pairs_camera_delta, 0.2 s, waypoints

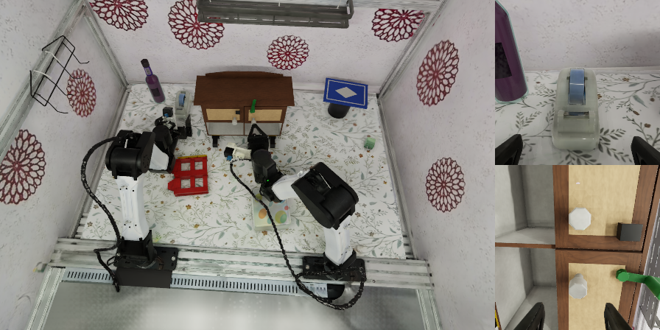R 25 -116 957, -14 -85 51, 1 -51 -86, 50. L -284 -195 1100, 8 -81 58, 100 8 -3, 91. Camera 935, 1 -46 -89

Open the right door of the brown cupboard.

R: position x=-3 y=-33 z=+16 rotation rx=-0.4 ry=+0.2 rz=+0.6 grip=-1 | L: position x=+1 y=+0 z=+0 rotation rx=-0.2 ry=-0.3 rz=-0.2 grip=+1
